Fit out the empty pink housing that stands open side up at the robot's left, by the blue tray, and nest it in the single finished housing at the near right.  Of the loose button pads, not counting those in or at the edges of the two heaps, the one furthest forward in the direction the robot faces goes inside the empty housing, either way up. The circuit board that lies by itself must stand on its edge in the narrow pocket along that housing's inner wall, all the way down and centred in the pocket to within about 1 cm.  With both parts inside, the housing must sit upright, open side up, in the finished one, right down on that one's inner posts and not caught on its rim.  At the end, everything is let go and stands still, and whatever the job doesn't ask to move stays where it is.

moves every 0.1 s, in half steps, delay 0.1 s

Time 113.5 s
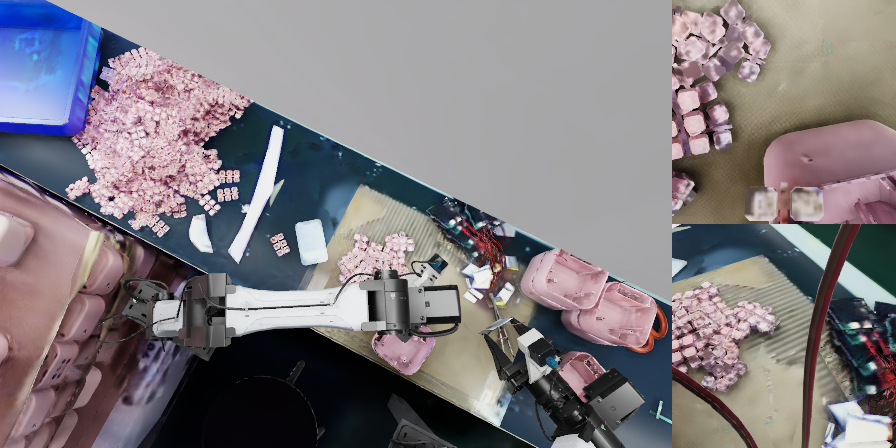C578 R573717246453541578586501551053 L532726252519598499570486430028

L506484471497482503500
L507482477499484503500
L513482476498486501500
L510484474498490501500
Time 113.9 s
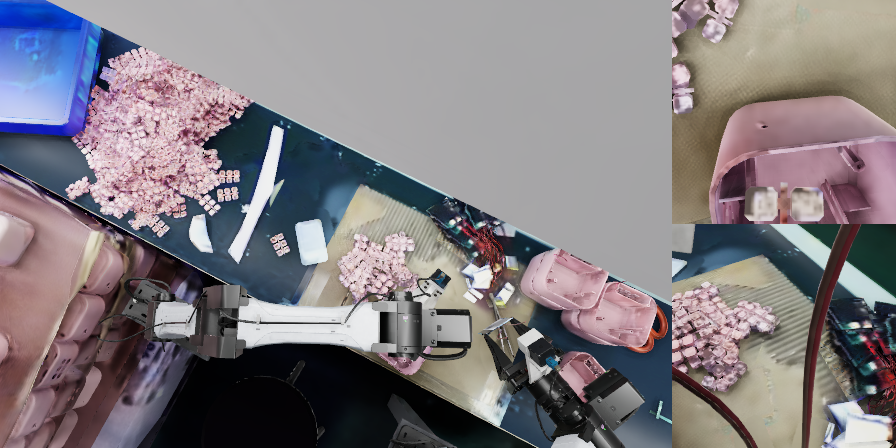C578 R573717246453541578586501551053 L533726246516599499575487436028

L508486479498492501500
L507484486499492498500
L508482488499492498500
L509482487498494496500
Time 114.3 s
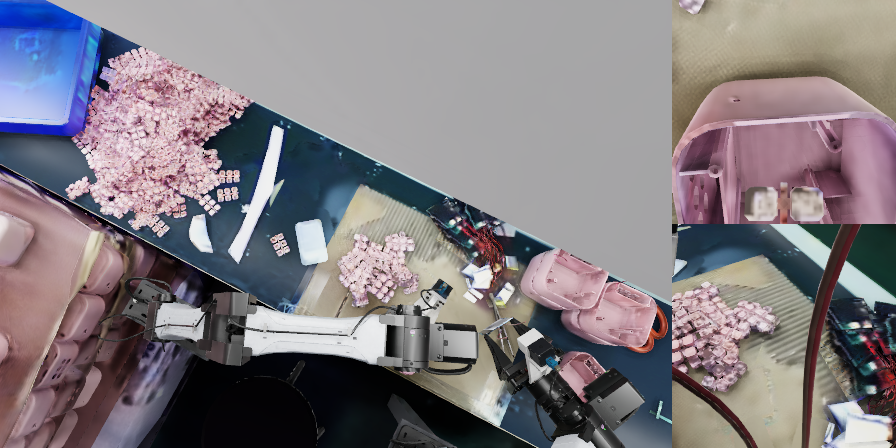C578 R573717246453541578586501551053 L533726243513599498578489438028

L511482486498494496500
L509486487
L508486494
L508484499
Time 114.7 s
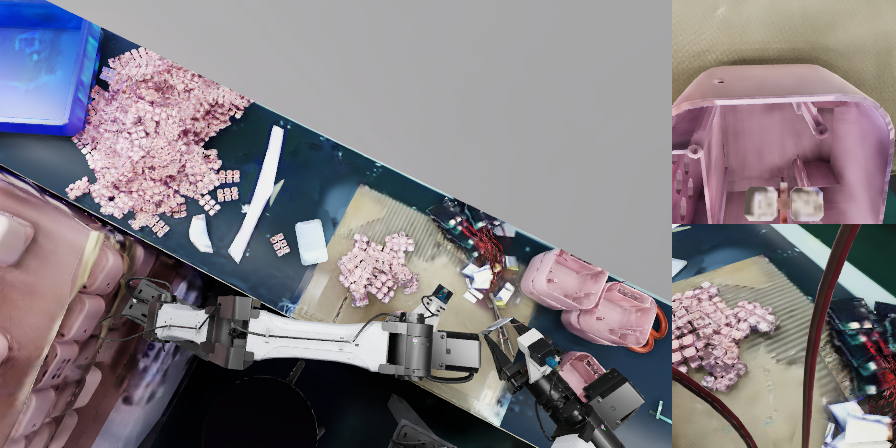C578 R573717246453541578586501551053 L533726240513599498579489439028

L508482503
L509482505
L511484504
L511484504
